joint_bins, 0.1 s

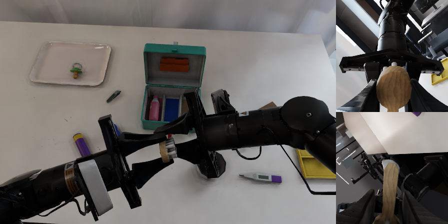R joints 25 76 -52 76 54 29, 183 21 283, 0 92 -40, -61 -32 -72, 32. L joints -43 57 -17 40 -53 10, 153 26 308, 34 -94 9, -66 -30 -69, 36. Camera 6 10 693, 50 2 -87, 5 -100 1

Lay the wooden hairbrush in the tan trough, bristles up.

128 128 129 128 128 128 83 128 128 128 128 128 128 0
